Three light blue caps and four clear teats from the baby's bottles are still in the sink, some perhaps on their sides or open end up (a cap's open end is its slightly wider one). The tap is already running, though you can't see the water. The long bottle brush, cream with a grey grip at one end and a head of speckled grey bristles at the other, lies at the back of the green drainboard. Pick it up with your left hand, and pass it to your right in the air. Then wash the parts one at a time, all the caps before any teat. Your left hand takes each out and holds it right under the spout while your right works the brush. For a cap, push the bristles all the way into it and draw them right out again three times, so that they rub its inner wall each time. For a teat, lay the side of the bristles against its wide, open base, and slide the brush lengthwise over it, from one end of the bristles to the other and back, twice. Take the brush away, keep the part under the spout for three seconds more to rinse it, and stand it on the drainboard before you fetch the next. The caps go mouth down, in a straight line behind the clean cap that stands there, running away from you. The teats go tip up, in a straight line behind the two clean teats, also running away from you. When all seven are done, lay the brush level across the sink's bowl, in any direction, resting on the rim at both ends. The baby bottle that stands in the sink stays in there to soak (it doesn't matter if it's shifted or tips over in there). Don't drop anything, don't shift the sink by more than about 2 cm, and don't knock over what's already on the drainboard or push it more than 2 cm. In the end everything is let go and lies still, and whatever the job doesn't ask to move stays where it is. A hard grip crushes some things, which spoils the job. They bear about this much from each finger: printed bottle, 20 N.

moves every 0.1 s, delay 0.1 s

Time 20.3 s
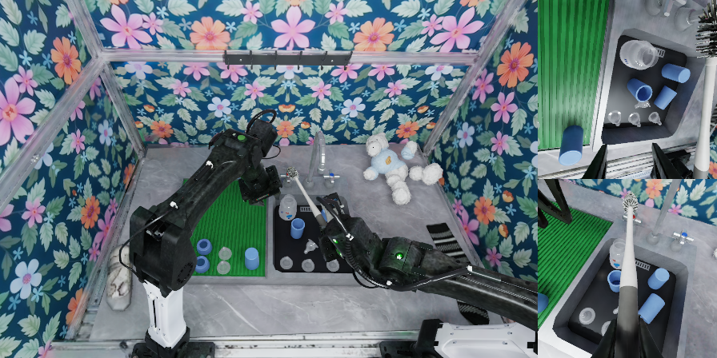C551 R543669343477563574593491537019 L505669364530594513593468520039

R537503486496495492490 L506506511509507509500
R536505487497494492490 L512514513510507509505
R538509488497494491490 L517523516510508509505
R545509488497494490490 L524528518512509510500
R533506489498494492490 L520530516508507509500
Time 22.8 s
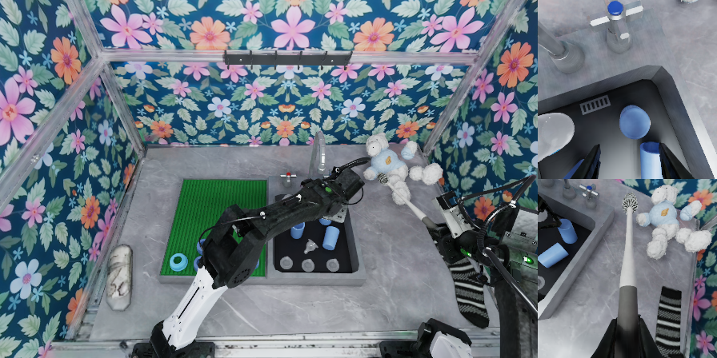C551 R607663340486569571590479537019 L549694375518583552595500467051

R498496497502491502490 L505510506503499501500
R501495497502493502490 L504510504
R500496498502494503490 L503508502
R499497498502494503490 L502503500
R498497498502494503490
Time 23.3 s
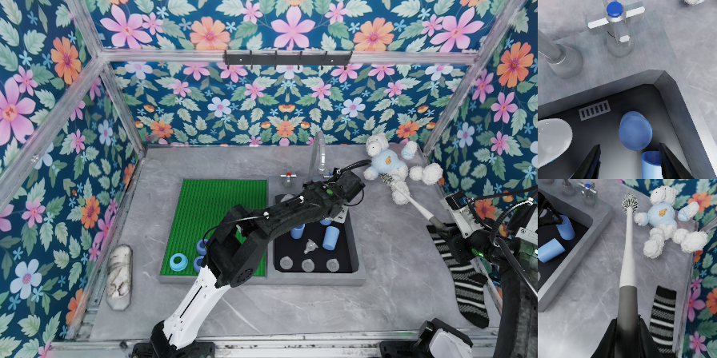C551 R611662339485569571589479539019 L550697377517582554595501468051

R498496498502495503490
R498496498502495503490
R495496498502495503490
R492497499502495504490
R490497499502495504490
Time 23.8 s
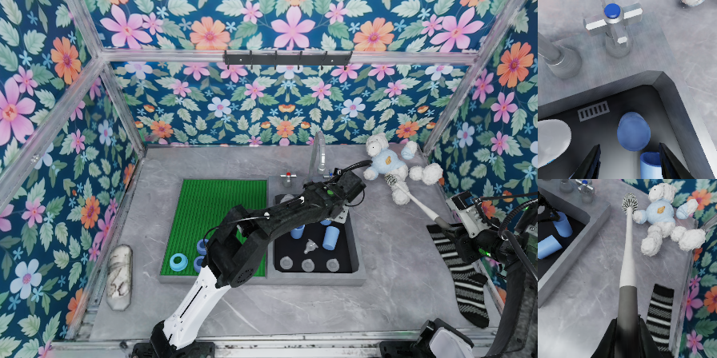C551 R614662339484570570589479541019 L551697377517582555595501468051

R490497499502496504490
R491498499501497504490
R492498499501497504490
R493498499501497503490
R495498499501498502490
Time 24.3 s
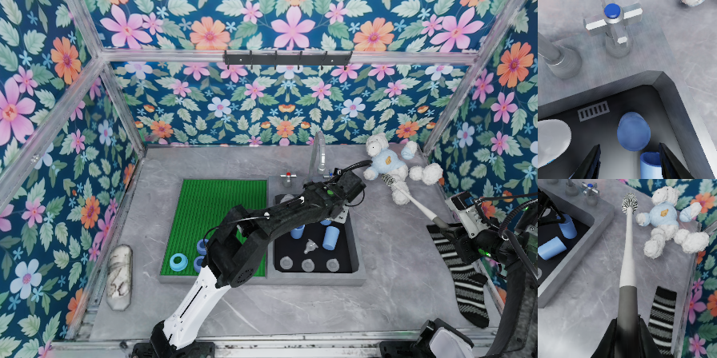C551 R612662339481569570588481543019 L551697377517582555595501468051

R497499499
hold
hold
hold
hold
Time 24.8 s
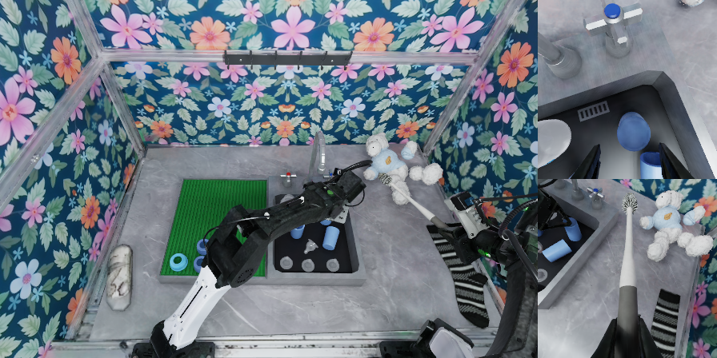C551 R611661339479568570588482544019 L551697377517582555595501468051

L501509502
L502516503
L503521504
L503525505
L502525504
L501523503
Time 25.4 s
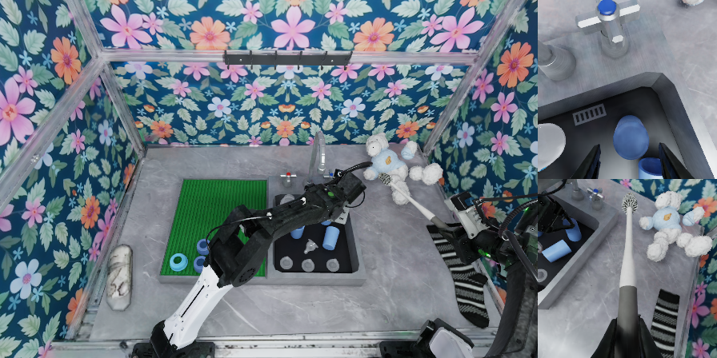C551 R611661339479568571588481544019 L552700378518582555595501468051

L500521503
L500520502
L499521502
L499522501
L498520501
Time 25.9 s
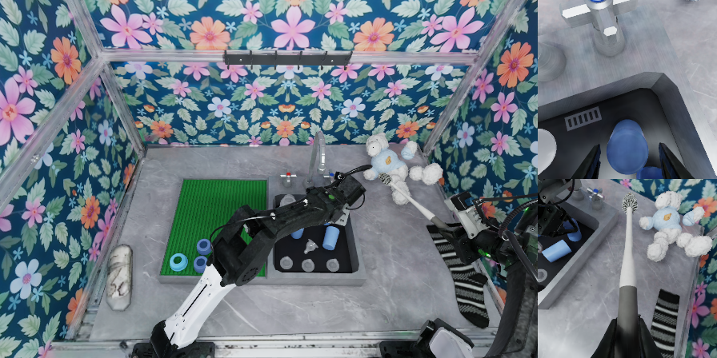C551 R611661339479568571588481544019 L553703378518581555595501468051

L498517500
L498514500
L498513500
L498513500
L498512499
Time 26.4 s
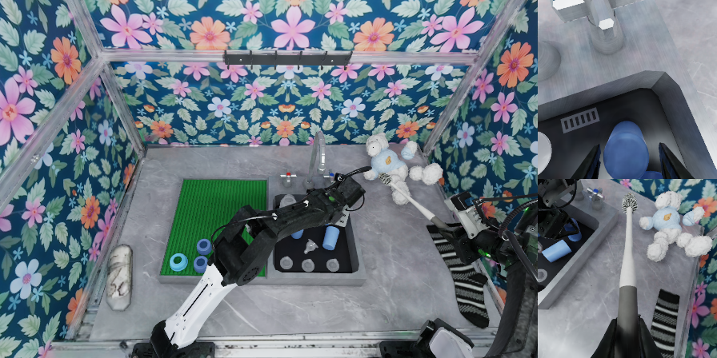C551 R611661339479568571588481544019 L553706378518581555595501468051

L498509500
L499503500
hold
L499498501
L499498501
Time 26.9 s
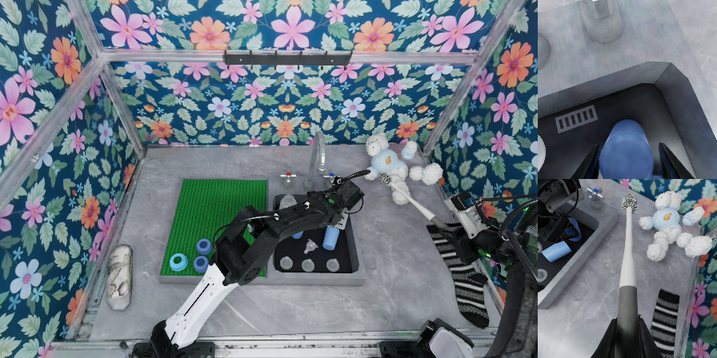C551 R611661339480568571588481543019 L553708378518582554595501467051

L499498501
L499498501
L500498500
L500498500
L500498500
L500498500
L500498500
L500498500500501500492
L500498500500501500492
L500498500500501500484
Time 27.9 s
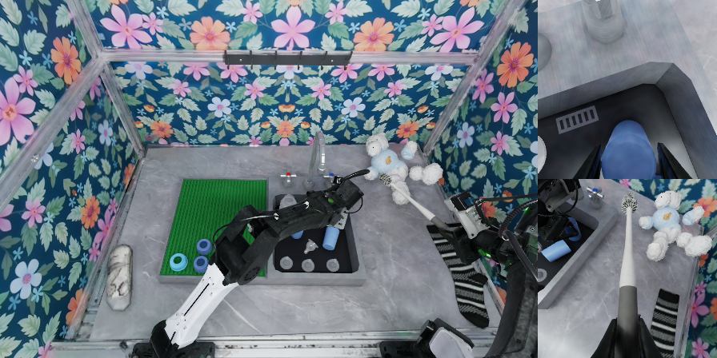C551 R611661339480568570588481543019 L553708378518582554594501467045

L500498500500500500484
L500498500500500500484
L500498500501500500484
L500498500500500500492
L500498500500500500492
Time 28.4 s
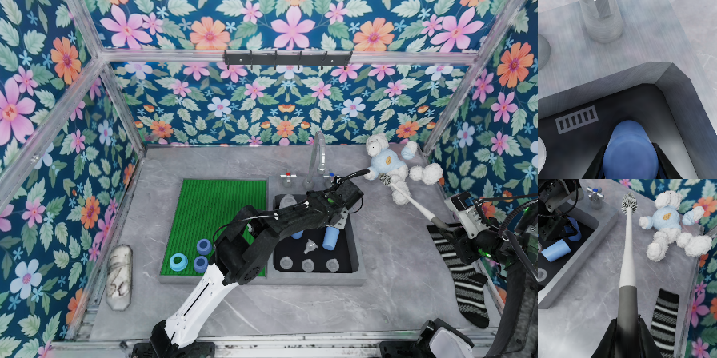C551 R611661339480568570588481543019 L553708378518582554594502467038

L500489498501499496492
L499480495501498493490
L500475493500496486490
L502471493499494479490
L506468495499493473490
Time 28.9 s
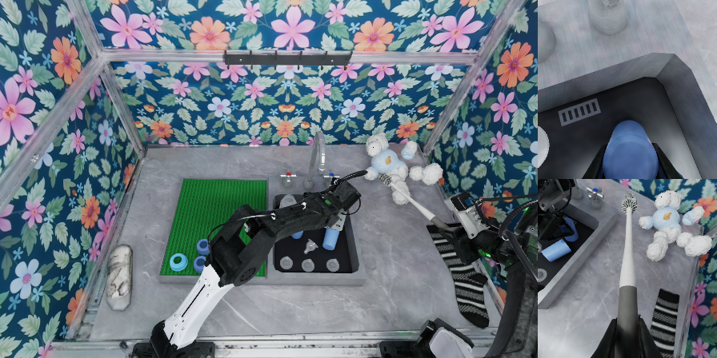C551 R611661339480568570588481543019 L551706375521582553595496468038

L509468497499492469490
L511469498499493468490
L513469498498494467490
L514469498498495466490
L514468497497496466490
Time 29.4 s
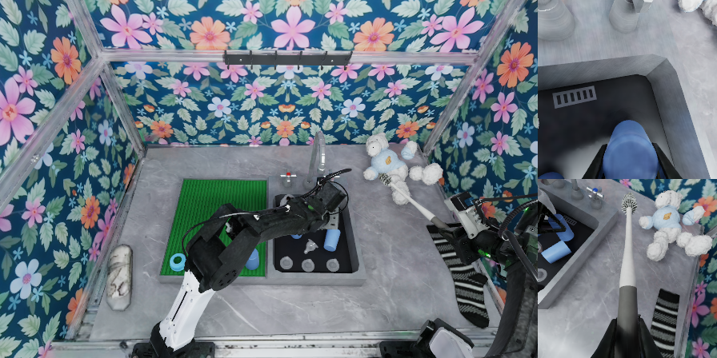C551 R611661339480568570588481543019 L549702372540576551592467478038

L514467497497497466490
L514466498497497465490
L513465498497498465490
L512464499497500465490
L511463499497501465490
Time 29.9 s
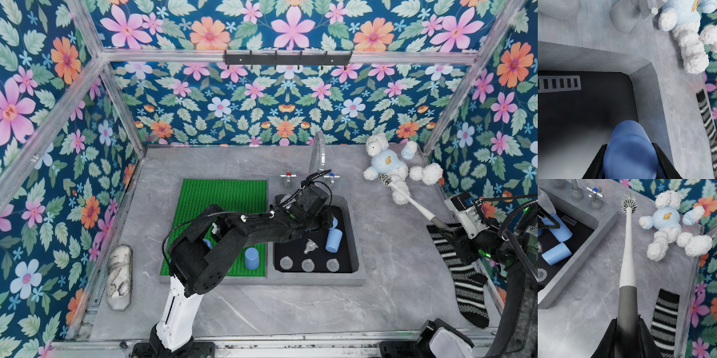C551 R611661339480568570588481543019 L549700369561563548577437486038

L510461500497502465490
L509460500496504465490
L509458500496506466490
L507457501496508466490
L506458500497509467490
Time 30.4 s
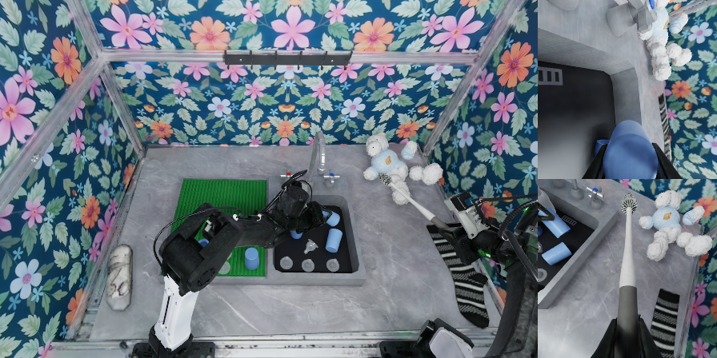C551 R611661339480568570588481543019 L548695370579544543551415493038

L504460500496511468490
L502466500495513469490
L500472501494515471490
L498479501493517474490
L496481500493520476490
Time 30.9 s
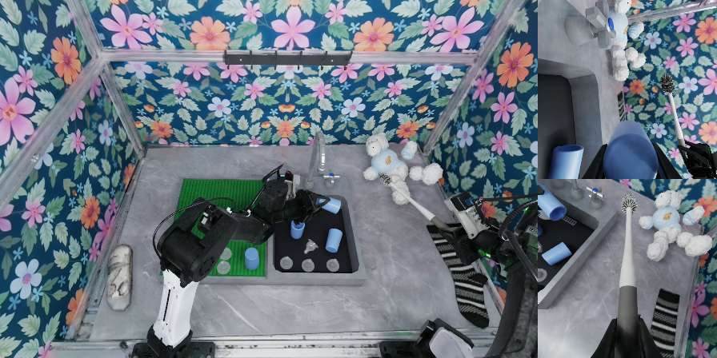C551 R611661339480568570588481543019 L546685374593518533520402498038

L495477501494523477490
R488505493501496501490 L494473504496525479490
R475509485503493502490 L493471504498527482490
R476508486503493503490 L496477498499522487490
R470507484503490504490 L490482496500518493490
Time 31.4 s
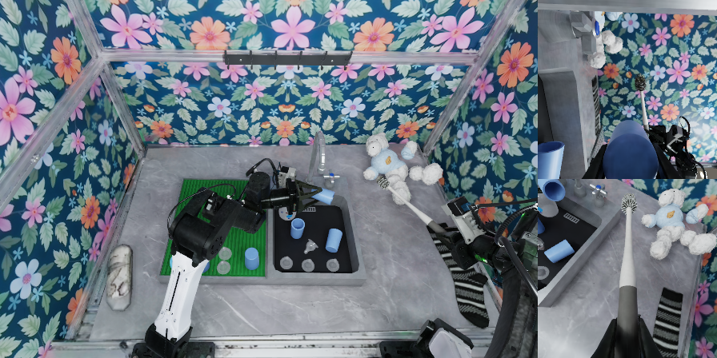C551 R608664335479567571587480544019 L542680380599497511497400504038

R465507484503488505490 L484487496499514497490
R461512481502487507490 L481488501500512498490
R466509483502489506490 L483491504500509499490
R470504486502490506490 L491495501500506499490
R473502489502490506490 L499500496500505499490
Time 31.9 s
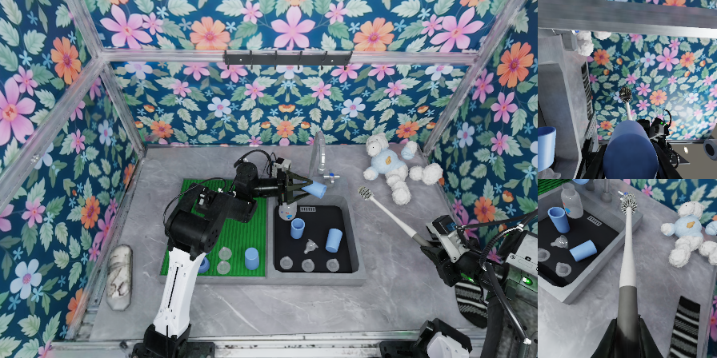C551 R598667329470563572583479552019 L534676382600495501495400507038

R475504490501491506490 L503501496500504499490
R478503491501492506490 L504501497501504499490
R480501492501493505490 L504502497501503499490
R483501493500494506490 L504502498
R484501494500495506490 L503501499
